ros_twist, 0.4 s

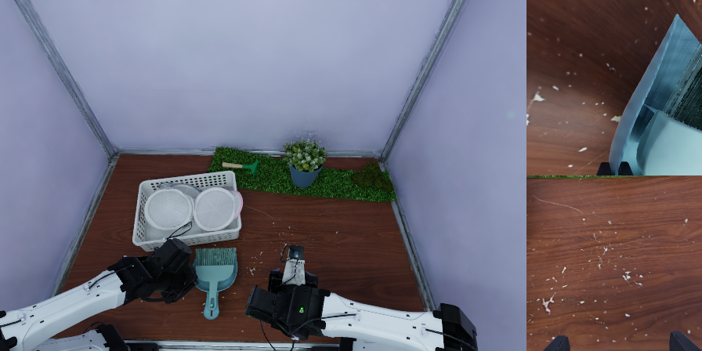R 172 -151 161, 76 -8 -64, -11 -99 0, 68. L 175 123 74, 26 -33 -91, 54 -73 42, 7. Camera -107 -77 907, 63 1 -77, 2 -100 0

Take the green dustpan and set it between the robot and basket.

right_twist: {linear: {x: 0.086, y: -0.079, z: 0.002}, angular: {x: 0.01, y: 0.03, z: -0.19}}
right_gripper: {position: 0.073}
left_twist: {linear: {x: -0.002, y: 0.030, z: -0.042}, angular: {x: 0.01, y: -0.01, z: 0.02}}
left_gripper: {position: 0.000}
